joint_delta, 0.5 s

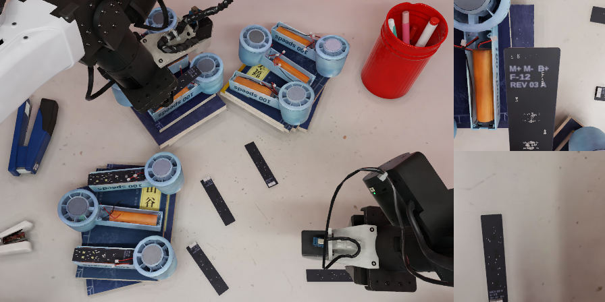R joints 34 52 38 -60 -6 -54, 138 -192 96, 17 25 -95, 98 -5 17, 42. L joints -28 109 101 -66 8 26, 363 84 162, 18 -26 -95, -82 -57 0, 19. Camera -2 -3 711, 44 -2 -90, -2 -100 1

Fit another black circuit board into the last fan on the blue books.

R549520473486567529501 L487531529444443494481
